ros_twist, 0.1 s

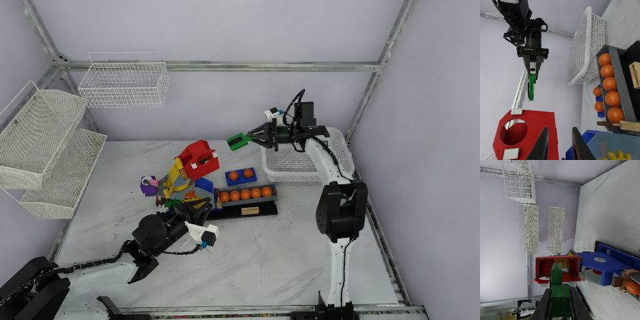R 503 -96 283, 14 97 -20, 10 -22 -97, 18. L 288 40 211, 69 -72 -2, -17 -14 -98, 22. Camera -120 -41 891, 65 -2 -76, -2 -100 1

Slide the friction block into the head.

right_twist: {linear: {x: -0.010, y: 0.044, z: -0.025}, angular: {x: -0.01, y: -0.06, z: 0.01}}
right_gripper: {position: 0.000}
left_twist: {linear: {x: 0.000, y: 0.000, z: 0.000}, angular: {x: 0.00, y: 0.00, z: 0.00}}
left_gripper: {position: 0.021}
